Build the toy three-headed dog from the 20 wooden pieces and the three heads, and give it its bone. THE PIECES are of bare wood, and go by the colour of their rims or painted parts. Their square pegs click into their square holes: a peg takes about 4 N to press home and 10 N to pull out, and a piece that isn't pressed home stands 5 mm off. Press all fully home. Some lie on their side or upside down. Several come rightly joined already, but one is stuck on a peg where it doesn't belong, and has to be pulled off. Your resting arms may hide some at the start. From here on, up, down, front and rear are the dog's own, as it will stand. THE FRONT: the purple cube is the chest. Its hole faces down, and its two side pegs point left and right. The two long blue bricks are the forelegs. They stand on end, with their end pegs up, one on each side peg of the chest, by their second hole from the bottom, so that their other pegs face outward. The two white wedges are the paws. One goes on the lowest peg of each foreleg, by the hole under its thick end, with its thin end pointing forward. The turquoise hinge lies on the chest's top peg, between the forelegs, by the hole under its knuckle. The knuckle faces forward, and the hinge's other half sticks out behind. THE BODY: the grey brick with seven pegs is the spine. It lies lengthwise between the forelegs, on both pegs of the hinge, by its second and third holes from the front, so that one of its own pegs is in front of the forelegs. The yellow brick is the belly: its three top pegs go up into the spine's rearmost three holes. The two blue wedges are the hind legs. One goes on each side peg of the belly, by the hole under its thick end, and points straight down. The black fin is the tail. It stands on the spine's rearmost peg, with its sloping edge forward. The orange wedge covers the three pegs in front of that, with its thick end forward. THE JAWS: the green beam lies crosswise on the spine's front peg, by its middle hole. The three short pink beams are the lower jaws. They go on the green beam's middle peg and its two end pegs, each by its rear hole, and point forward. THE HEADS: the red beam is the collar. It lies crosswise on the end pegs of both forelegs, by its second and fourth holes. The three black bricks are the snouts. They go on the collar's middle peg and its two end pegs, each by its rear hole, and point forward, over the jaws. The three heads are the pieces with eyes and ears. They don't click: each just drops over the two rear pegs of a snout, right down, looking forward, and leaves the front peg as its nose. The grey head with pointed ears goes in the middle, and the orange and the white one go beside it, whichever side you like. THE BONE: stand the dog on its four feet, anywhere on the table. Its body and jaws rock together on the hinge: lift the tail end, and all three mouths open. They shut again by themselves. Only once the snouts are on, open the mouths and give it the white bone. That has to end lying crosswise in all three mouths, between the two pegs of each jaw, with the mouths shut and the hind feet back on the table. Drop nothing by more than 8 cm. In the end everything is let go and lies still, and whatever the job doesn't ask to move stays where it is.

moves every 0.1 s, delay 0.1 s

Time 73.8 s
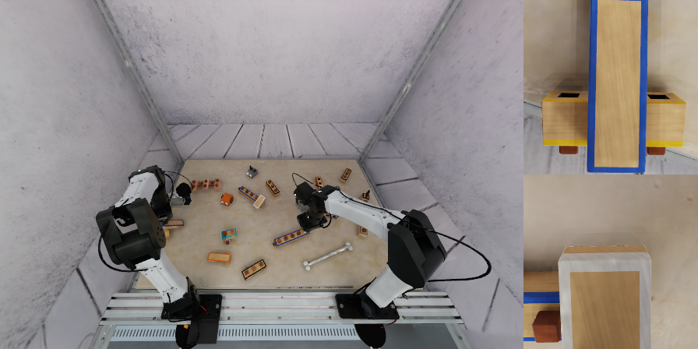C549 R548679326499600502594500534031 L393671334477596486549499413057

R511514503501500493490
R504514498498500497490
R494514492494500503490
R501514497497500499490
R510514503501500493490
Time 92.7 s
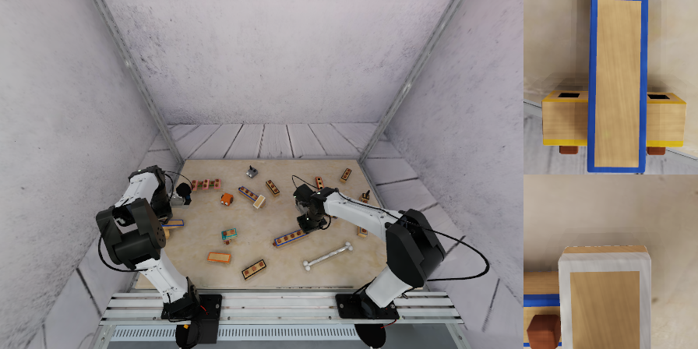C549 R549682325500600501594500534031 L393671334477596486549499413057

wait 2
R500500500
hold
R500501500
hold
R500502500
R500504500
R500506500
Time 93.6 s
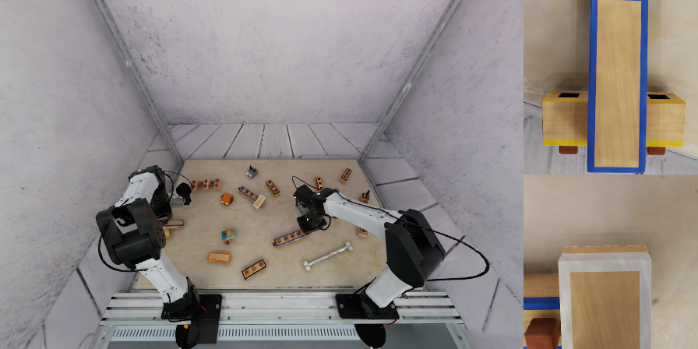C549 R549682325500600501594500534031 L393671334477596486549499413057

R500505500
R500503500
R500503500
R500503500
R500503500
R500503500
R500503500
R500502500
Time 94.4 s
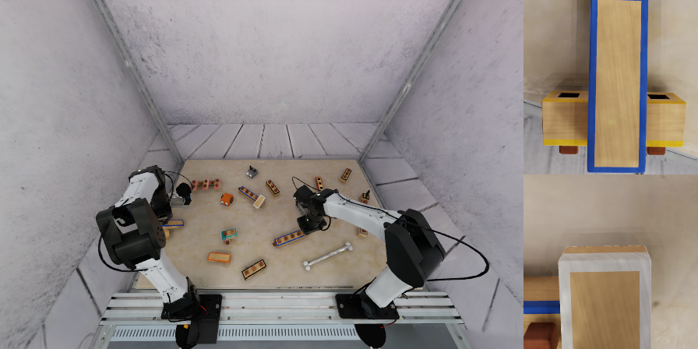C549 R549683325499600501594500534031 L393671334477596486549499413057

R500502500
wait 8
R502513497498500499490 L497505498501502500500
R504524494496500497490 L494510496501505499500
R505524494496500497490 L493518495501505499500
R500500500500500500490 L500500500500500500500
R500500500 L500500500500500500500
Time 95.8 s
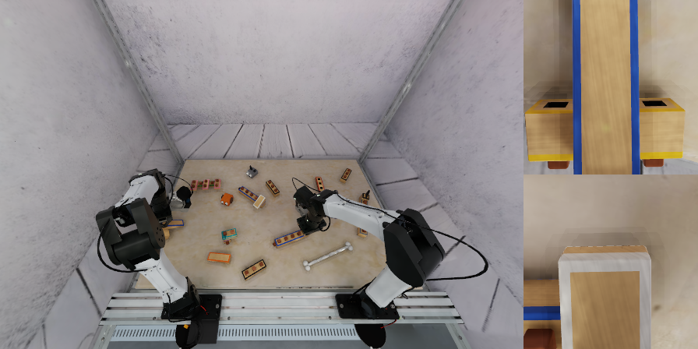C549 R549684325499600502594500534031 L392675332478596485547497412057

L500497502
hold
hold
R500501500500500500527
R500501500500500500527
R500500500500500500524
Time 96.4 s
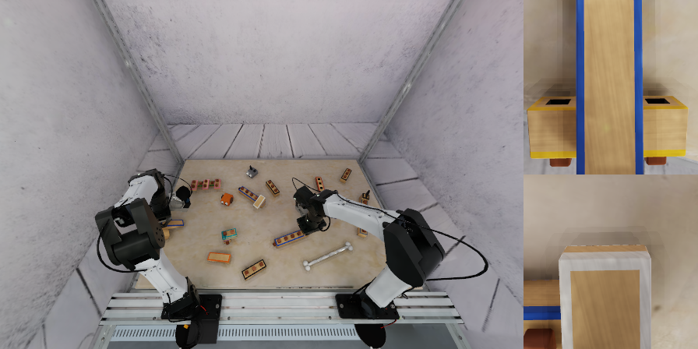C549 R549685325499600501594500534044 L391674332478596485547498412057

R499498501
R499498501
R499498501
R499486501
R499474501
R505460505500496499500
R511452509499492498500
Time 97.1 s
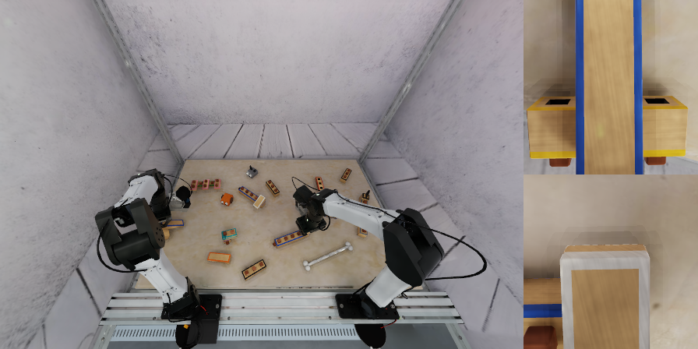C549 R548682325500600501594500534056 L391674332478596485547497412057

R519460512497485496500
R526473514495480495500
R530488514493476493500
R531497514492473491500
R529499515493472491500
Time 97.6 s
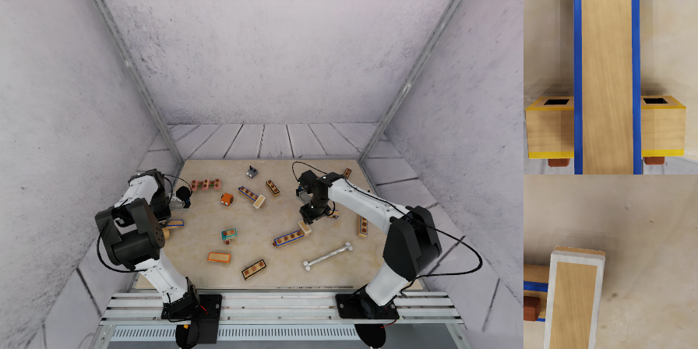C549 R553672333502600499587499550056 L391674332478596485547497412057

R528497518494471492500
R528498520495471493500
R529500520494471492500
R529503519494471492500
R528504519494471492500
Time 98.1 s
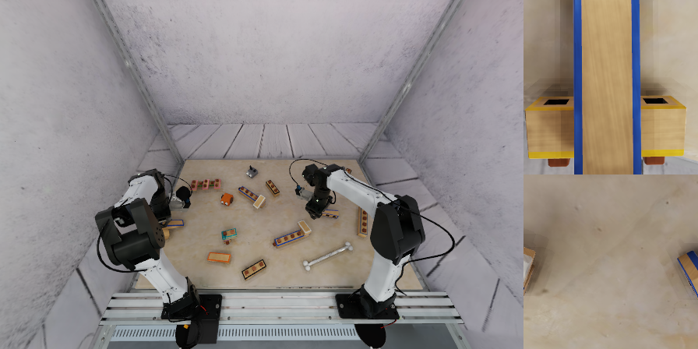C549 R561674341510599495567497574056 L391674332478596485547497412057

R527505519494472493500
R526505517494475493500
R523504514495479494500
R519503511496482495500
R516502509497485496500
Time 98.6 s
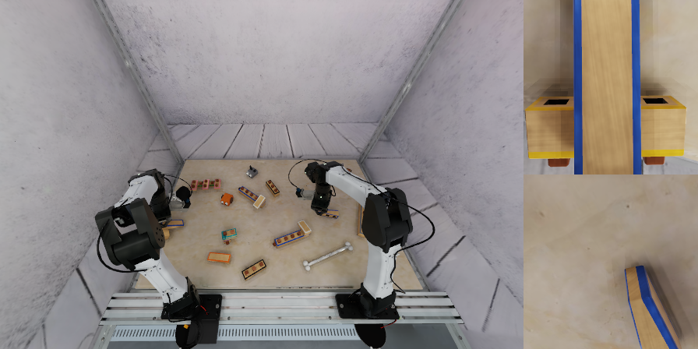C549 R568678348518598493543498590056 L391674332478596485547497412057

R514501509498488497500
R512501509498490497500
R512501510499492497500
R511501510499492497500
R512501509499493497500
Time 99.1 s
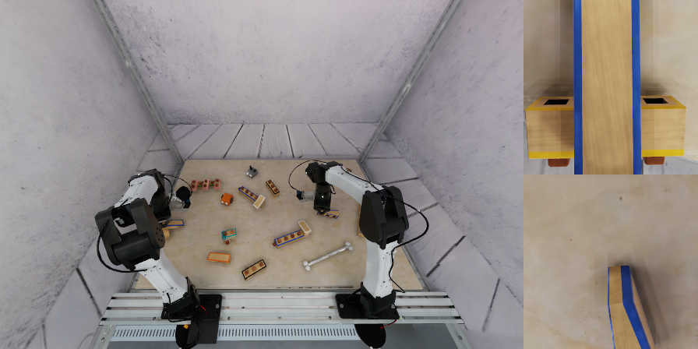C549 R571681351522597493531500595056 L391674332478596485547497412057

R510500508499494498500
R509498506500496499500
R507497504
R507496503
R507496502
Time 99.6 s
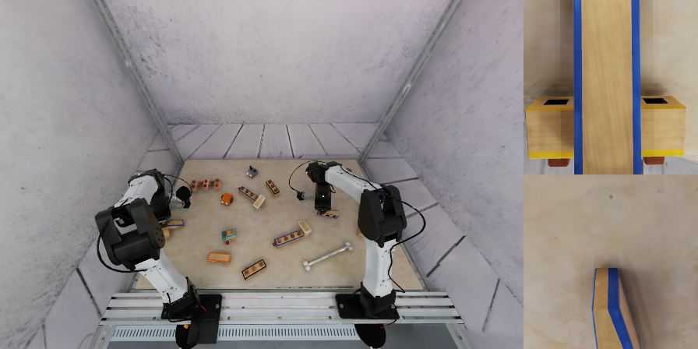C549 R572682352523597493526500597056 L391674332478596485547497412057

R507496501
R506496501
R503496501
R501496500
R500497500
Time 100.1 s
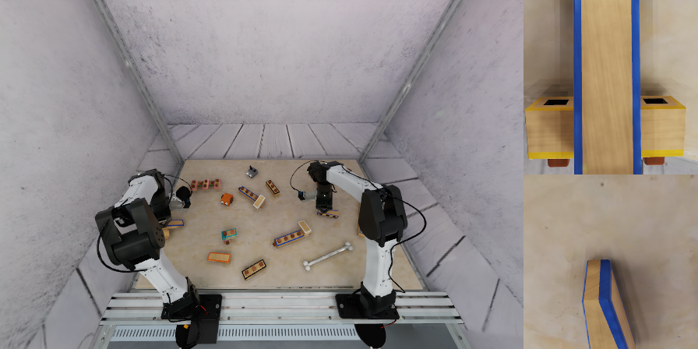C549 R574682353524597494525500597056 L391674332478596485547497412057

R500498498
R500498498
R500498498
R500498499
hold
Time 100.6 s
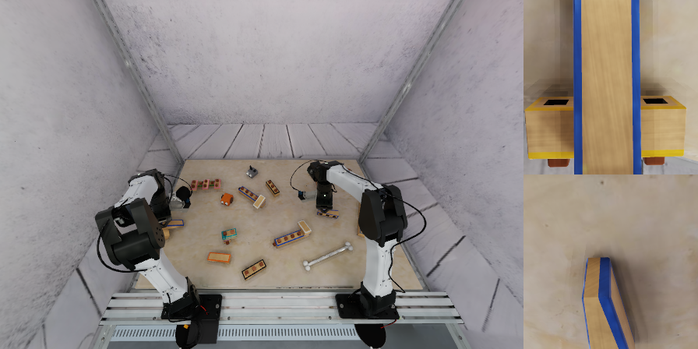C549 R574681353524597494525500597056 L391674332478596485547497412057

hold
hold
hold
R502511499500500499495 L498505500501501500500
R503519499500499499495 L497508500503502500500
R504524498 L496510500503502500500
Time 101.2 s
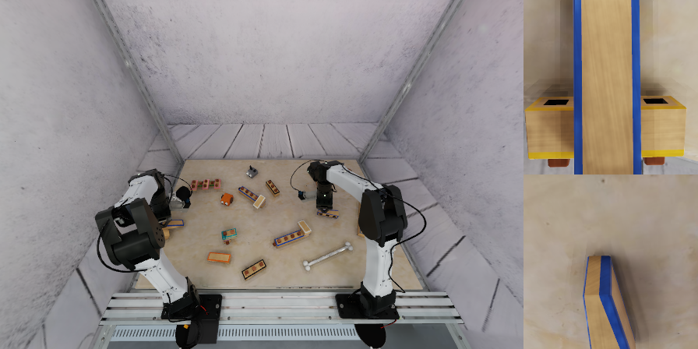C549 R574682353524597493525501597052 L391675332478596485547497412057

R504525499 L496513501503502500500
R504523502 L494512503504501500500
R504522503 L494514502503501500500
R504520503 L495512502
R504520502 L496512502
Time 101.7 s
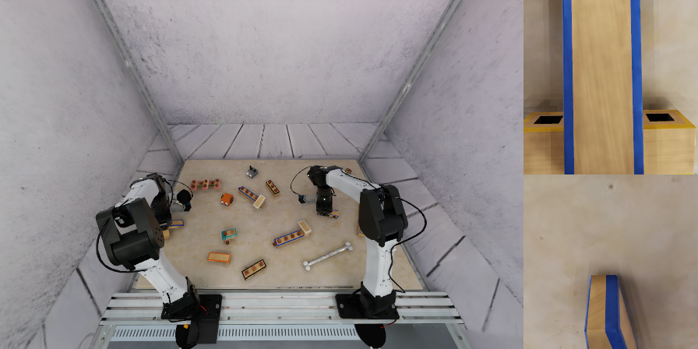C549 R575687352525597494524500597052 L390680331477596486546498411057

R503520501 L496512502
R504521499 L497512500
R504522499 L497513500
R504522498 L497511500
R503519499 L497508501
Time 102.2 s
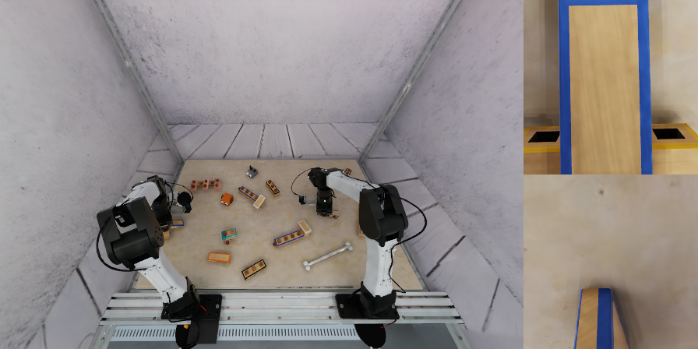C549 R576690352524597495524499597052 L390683331477596486545498411057

R502516498 L498506501
R502514499 L498504501
R502514498 L499504500
R502513498 L499504500
R502514497 L499504500
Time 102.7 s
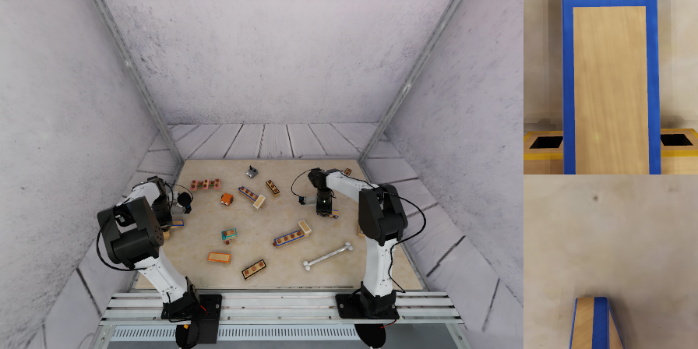C549 R576691353524597495524499597052 L389684331477596487545499411057

R502512497 L500503500
R502507498 L500502500
R501502501
hold
hold
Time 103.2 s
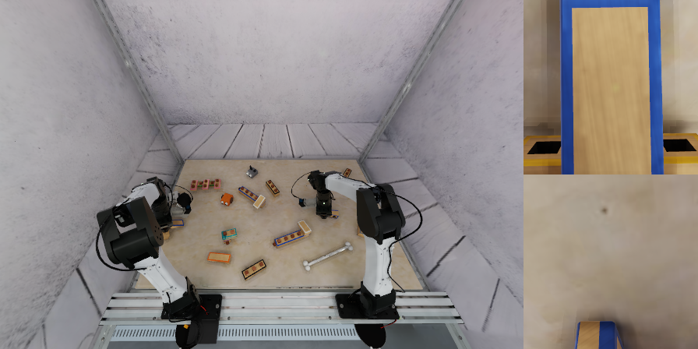C549 R577694352525597494524500597052 L389684331478597488545499411057

hold
hold
R500499500500500500460 L500500500500499500460
R500499500500500500460 L500500500500499500460
R499499500500500500467 L500500500500499500462
R499499500500500500479 L500500500500499500470
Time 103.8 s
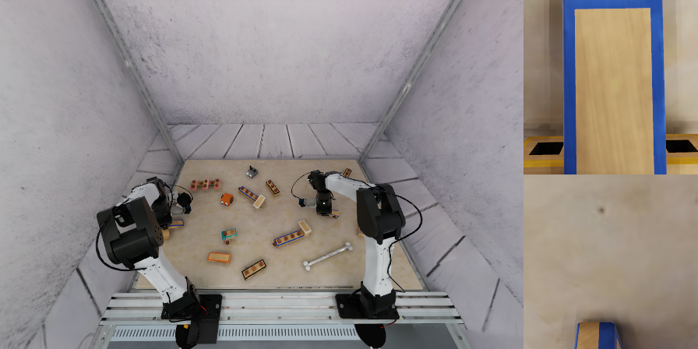C549 R577694352525597494524500597021 L389685331478597488545499411031

R500499500500500500480 L500500500500500500470
R500499500500500500480 L500500500500500500470
R498486499 L503487500
R497472499500501501490 L505475501
R484458495496505506490 L523463498502495497490
R470449491493509511490 L539453498505489495490
R465454486491512513490 L549454495506486494490
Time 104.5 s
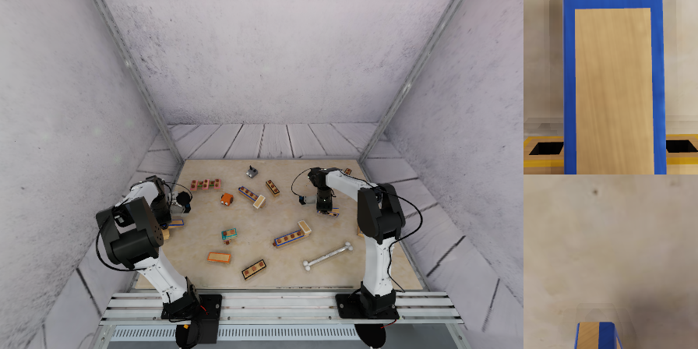C549 R576688353523597493526501597021 L391681331480597486548497412031

R465467478488513514490 L553458495506485494490
R466480472484513513490 L550466494506484494490
R475490476486510509490 L534476494504487496490
R474491479487510510490 L534477494504487496490
R472489480488511511490 L537476493505487495490
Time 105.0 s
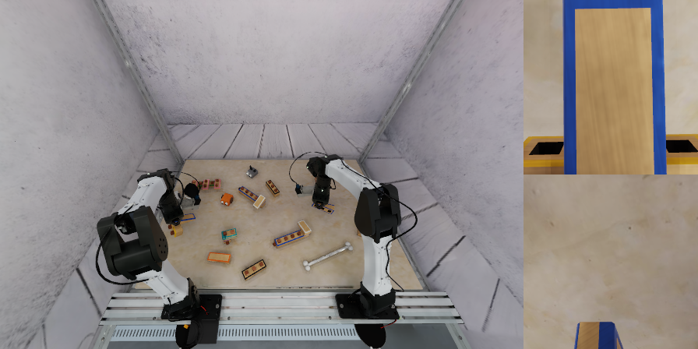C549 R566677351508598483537513592021 L408671330489599489560498420031

R467485482488512512490 L544473493505486494490
R472488485490509510490 L535477494505489496490
R471489484489510510490 L535478492504488495490
R470489482488511511490 L537478492504486495490
R467487483488512513490 L544475491505485494490
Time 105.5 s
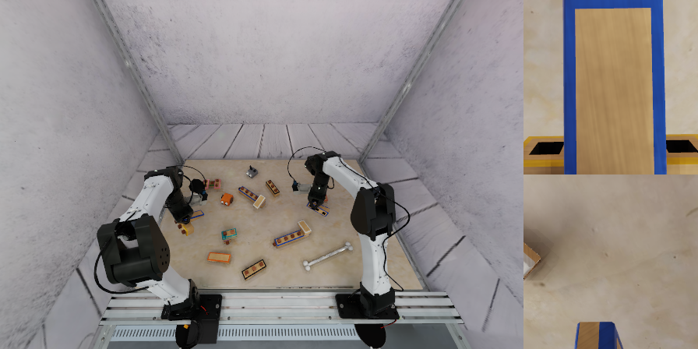C549 R558674349496596474545525586021 L421665328495600491570497428031

R472489485490509510490 L535479493504489495490
R471489485489509511490 L534478492505488495490
R469488483488510511490 L536478493504486495490
R466487481486512513490 L542475493505485494490
R465486478485513513490 L548472493506485493490
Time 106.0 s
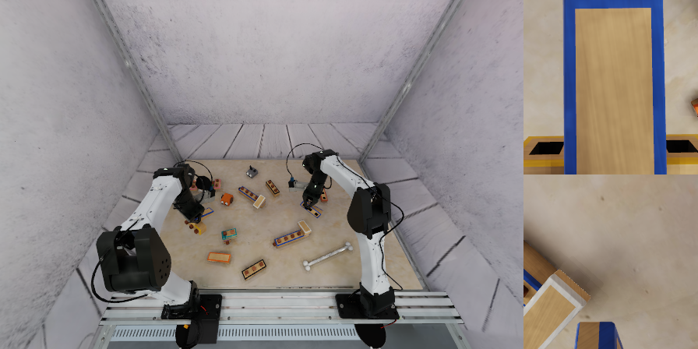C549 R549672348481593469550536579021 L434661327502600494578495438031

R464485477484513514490 L547471494507483493490
R464485477483513514490 L546469495508482493490
R472487480485510510490 L532475497507486494490
R472488480485510510490 L532475497507486494490
R470488480485511511490 L535474497507485494490
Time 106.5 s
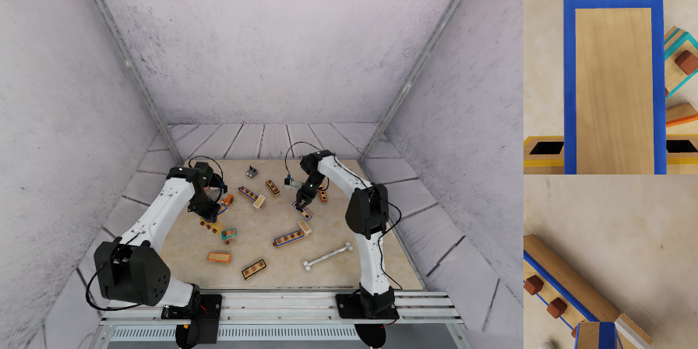C549 R540669345465587465553550568021 L451655324509600499586492450031

R466486480484512513490 L541471497508484493490
R473488482487509511490 L533473498507489494490
R472488485488510512490 L531473499507487493490
R469489487489511513490 L534473499507485493490
R464488488489512515490 L540471498508484493490
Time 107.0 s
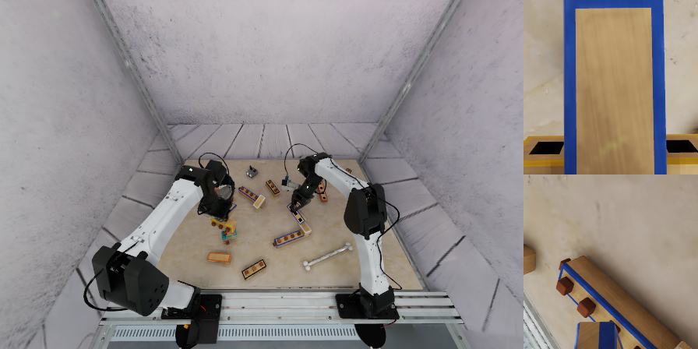C549 R532669341453578458555563554021 L464650323514599503592488463031

R460486490491513516490 L546468497509484492490
R459482492492513517490 L545467499510482491490
R460479493493514518490 L543467501510481491490
R460477496494514519490 L542467502510481491490
R460476496494514519490 L542467503511481491490
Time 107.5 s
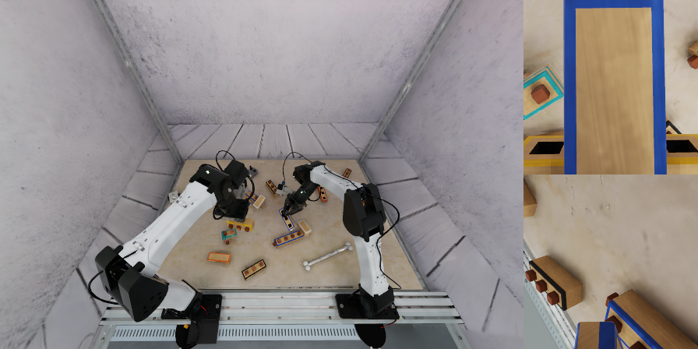C549 R522671336439566455555576536021 L481643319519598508596483476031

R459477497494514520490 L543469505510481492490
R467477499497510517490 L530478507509485494490
R466477500497510517490 L531488508508485494490
R464477501497511519490 L533495507508485494490
R464478498495511519490 L536496508509486494490
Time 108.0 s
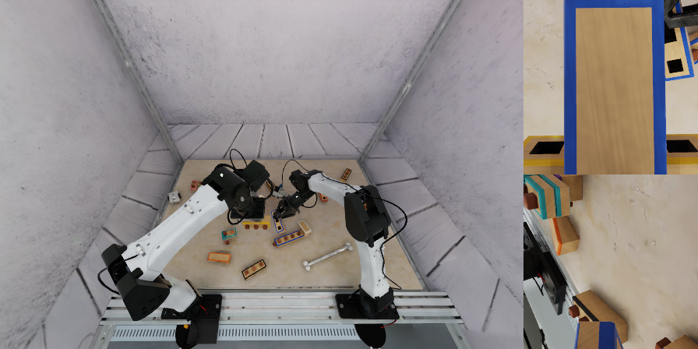C549 R513672334426554461550584521021 L495637317523596516597478491031

R462479498495511520490 L528495508508490494490
R462477501497511520490 L515492511508492495490
R465476502498509519490 L506490511508494496490
R471471505500506517490 L504491510507496497490
R474470507502504517490 L503491508507497498490
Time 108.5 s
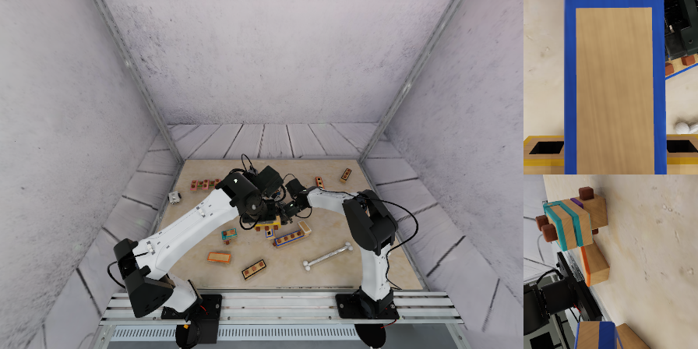C549 R504676330415542468543590504021 L503639316524595520597476498031

R478471504502503516490 L503491508506498498490
R481474499502502514490 L502492506506499498490
R481474497502501513490 L501493504504499498490
R482473498503501513490 L501494502503500499490
R483473498504501514490 L500495500
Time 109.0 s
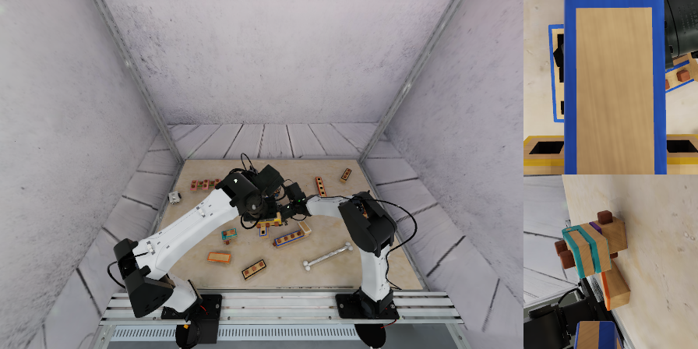C549 R499677331410535473537593497021 L503638319524594524597475500031

R485474498504500513490 L500495498
R487473498505499511490 L500495498
R489472499506497510490 L500496498
R492475498506497509490 L500498499
R493478497505496508490
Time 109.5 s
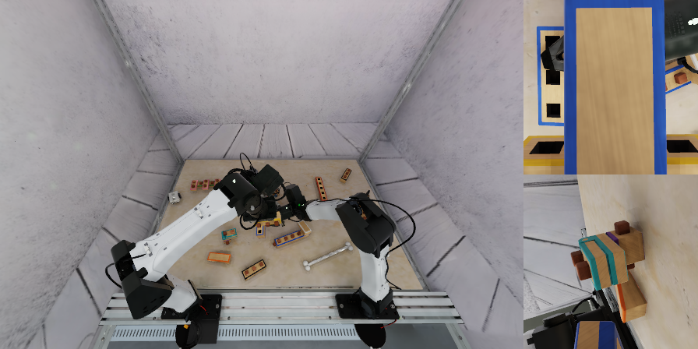C549 R496676332407530477532595494021 L503637319525593526597474500031

R494478496505496507490
R495479495505496507490
R495481496505496506490
R496484497504497505490
R498490499503499503490
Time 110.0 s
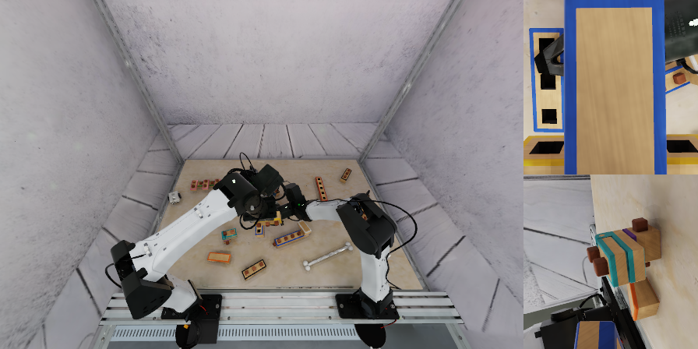C549 R495672331407526475528596497021 L503637319525593526597474500031

R499496500
hold
hold
R501502500
R501502500
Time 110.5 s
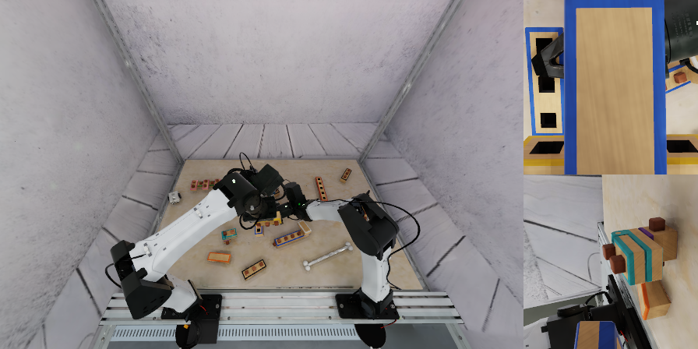C549 R494670331406524475525597500021 L503637319525593526597474500031

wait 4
L501509500500500499490
L501517500
L500523500501501498490
L499523501
L501517503502500497490
L502509505503500497490
L503508505502500497490
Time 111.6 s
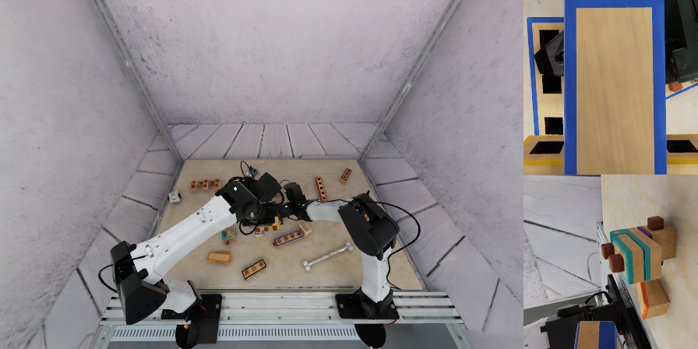C549 R494670331406525475526597500021 L502644318525594525597474499031

L501509504502500498490
L500511503
L499512502
L499511502
L499510502
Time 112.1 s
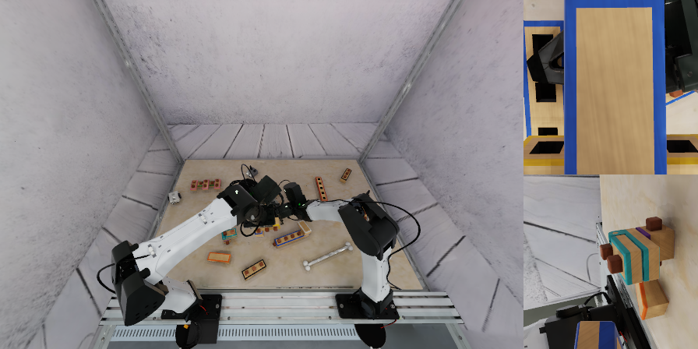C549 R494670331406525475526597499021 L503647318526593526596474499031

L500507502
L499504502
L499503502
L498503502
L498504501
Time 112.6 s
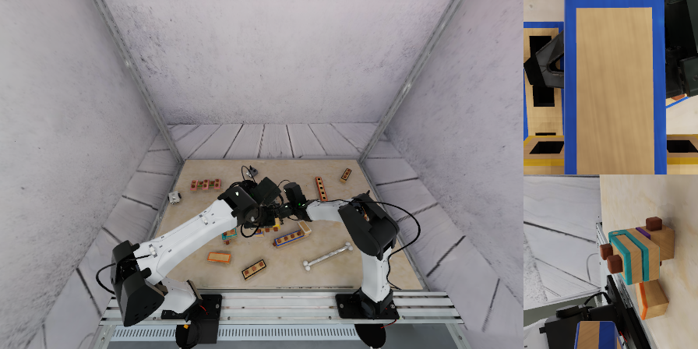C549 R494670331406525475526597499021 L503649319526593526596473499031

L498504501
L498503501
hold
hold
hold
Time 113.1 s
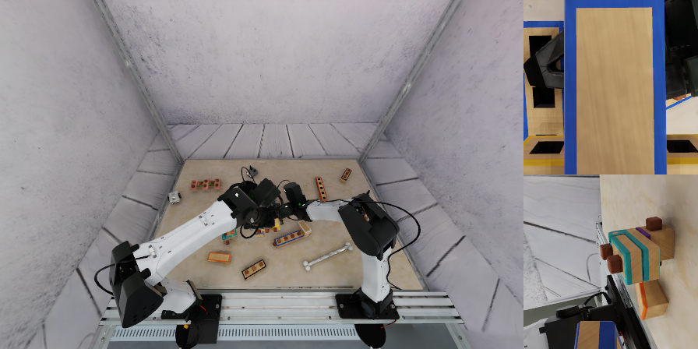C549 R494670331406525475526597499021 L503649318527593527596473498031

hold
hold
L493504500
L486507500
L481509500
L482507501
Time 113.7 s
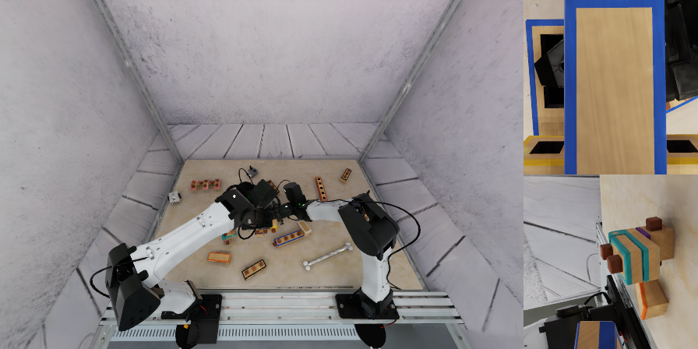C549 R494670331406525475526597499021 L500651318526593526596473499031

L488505501
L492504501
L493504501
L493504501
L493504501
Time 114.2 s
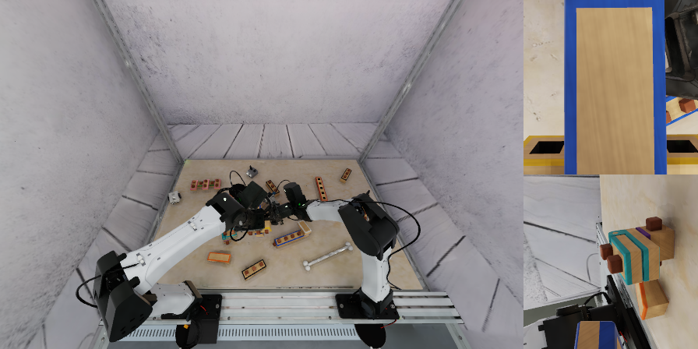C549 R494670331406525475526597499021 L494654318526593527596473499031

L494503501
L498504500499501499490
L502504499
L503503499
L503502500
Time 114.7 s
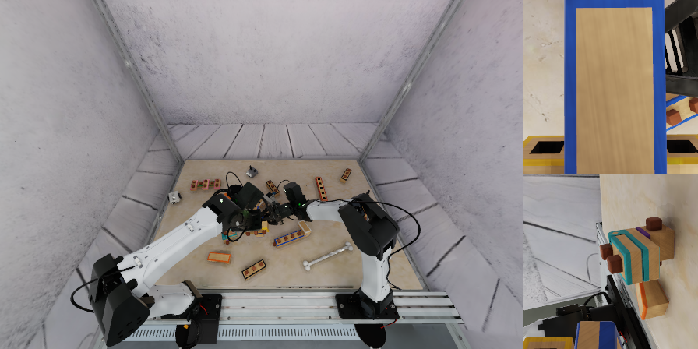C549 R494670331406525475526597499021 L492655318527593526596473499031

L502501500
L502502500
L502502500
L502502499
L501502499
L501502499
hold
L500502500
L499502501500500501490
L499502501
L499503501
L500503501
L500503501
L500502500
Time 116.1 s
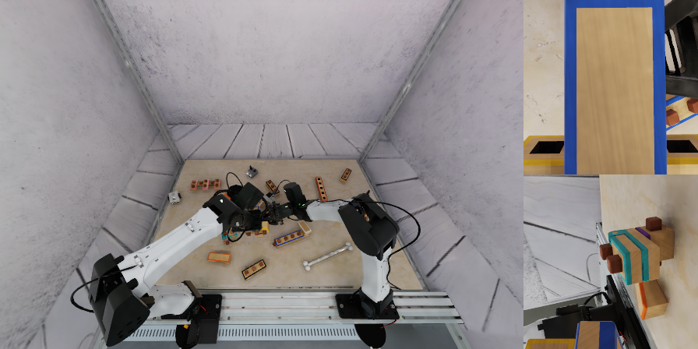C549 R494670331406525475526597500021 L493655318528592526596472498031

L500503500
L500503500
L500503500
L500503500
L500504500
L500504500
L500503500
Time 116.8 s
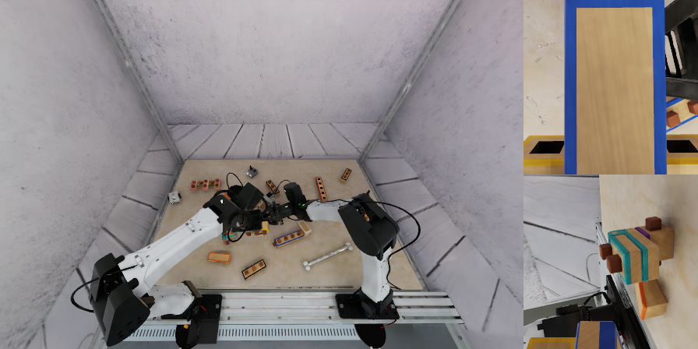C549 R494670331406525475526597500021 L493656319527592527596472498031

L500502500
L500503500
L501504500
L501505500
L500504500
L500504500
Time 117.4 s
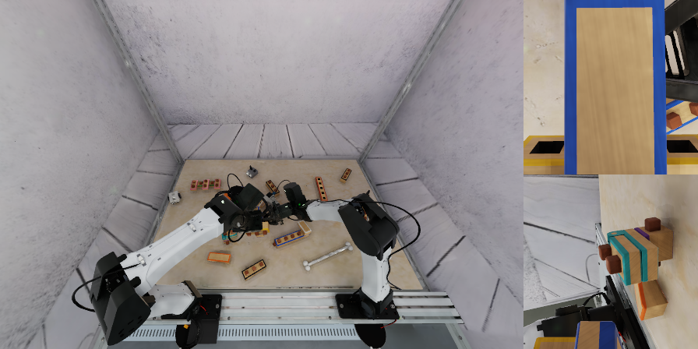C549 R494670331406525475526596500021 L493657319528592526596472498031

L500503500
L500503500
L500503500
L500502500
L500502500
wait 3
R498492499501498503490 L502516497498500501490
R497486499502497504490 L504528495497500502490
R497485499502497505490 L504530495496500503490
R495480498501496505490 L503528494495500503490
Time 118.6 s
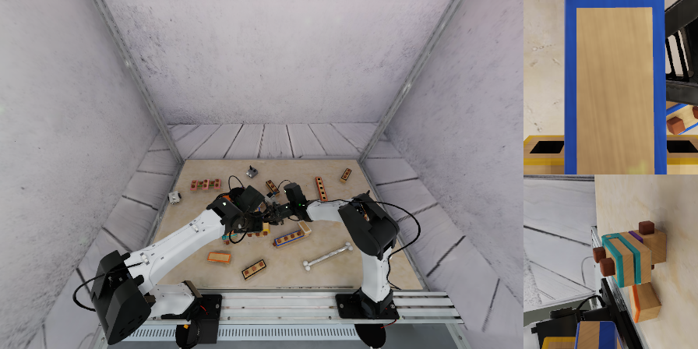C549 R495672332406527477527596502021 L494660319528592527596471498031

R492476496500495507490 L501528492494500504490
R491473495499495507490 L499525491494500504490
R490471494499494508490 L499523490494500504490
R491474495499495507490 L497514492495500504490
R492476495498495507490 L496508493495499503490
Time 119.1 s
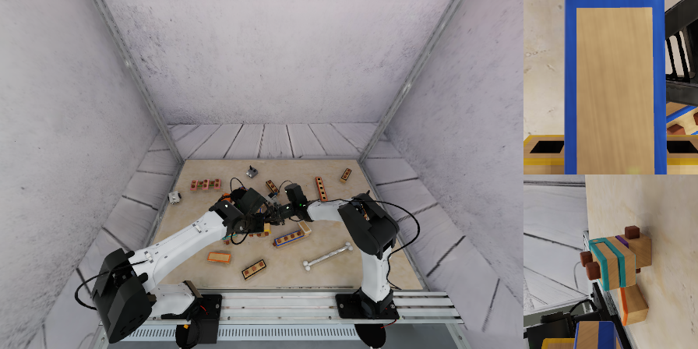C549 R496674332407529479529596502021 L495662320529592528596471497031

R492478495498496506490 L495504494495499503490
R493480496497496506490 L495500495496499503490
R493482496497496505490 L495497495496499502490
R494484496497496504490 L494496496497499502490
R495486497497497504490 L494494497497499502490
R495488497497497503490 L494492498497499502490
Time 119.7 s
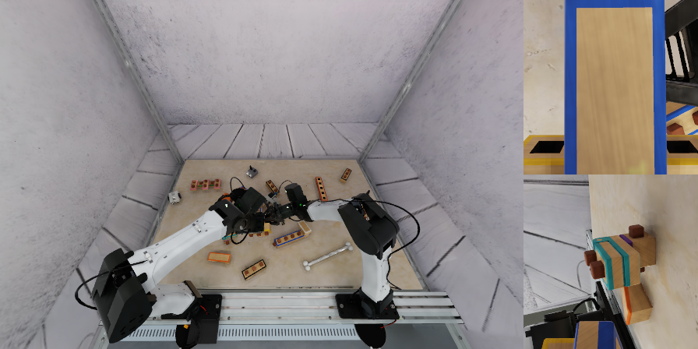C549 R496673332406528478528596501021 L495661320528592528596471498031

R496490498497498502490 L494490498498499501490
R496492498498498502490 L494491498
R496492499 L495492498
R496493499 L495492498
R496493499 L495493498
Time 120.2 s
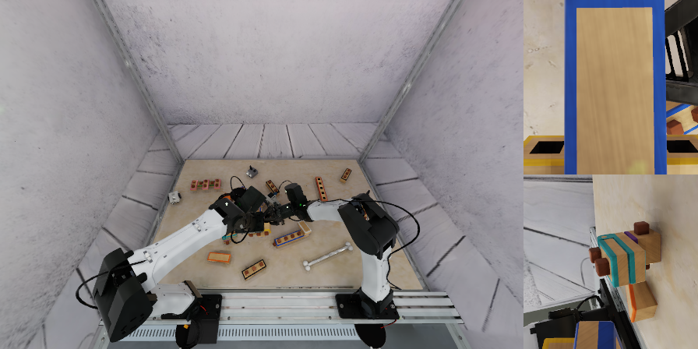C549 R496672332406527477527596501021 L495660319528592527596472498031

R496493499 L495493498
R496493499 L495493498
R497493500 L496493498
R498495501 L497495499
R499496501 L498497499
